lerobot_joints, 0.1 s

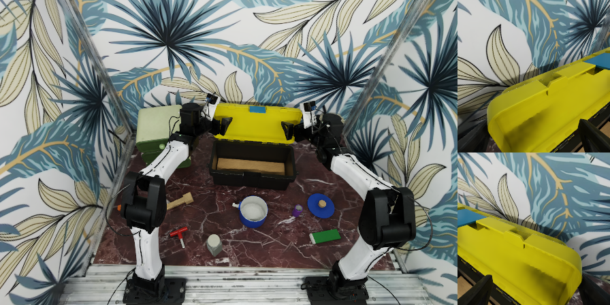R joints 5 100 76 11 -19 -5, 540 -204 280, 88 40 -24, 42 -91 0, 89. L joints -15 115 96 5 21 6, 574 87 279, 77 -59 -25, -61 -79 0, 89. Camera -102 68 904, 61 -2 -79, -1 -100 1
{"right_j1.pos": 5.1, "right_j2.pos": 100.2, "right_j3.pos": 75.6, "right_j4.pos": 11.4, "right_j5.pos": -19.1, "right_j6.pos": -4.8, "right_grip.pos": 100, "left_j1.pos": -14.9, "left_j2.pos": 115.3, "left_j3.pos": 96.2, "left_j4.pos": 4.9, "left_j5.pos": 20.9, "left_j6.pos": 6.2, "left_grip.pos": 100}

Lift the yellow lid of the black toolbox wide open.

{"right_j1.pos": 4.0, "right_j2.pos": 101.1, "right_j3.pos": 76.4, "right_j4.pos": 10.3, "right_j5.pos": -22.8, "right_j6.pos": -5.7, "right_grip.pos": 100, "left_j1.pos": -14.1, "left_j2.pos": 115.6, "left_j3.pos": 96.4, "left_j4.pos": 4.3, "left_j5.pos": 25.1, "left_j6.pos": 6.9, "left_grip.pos": 100}
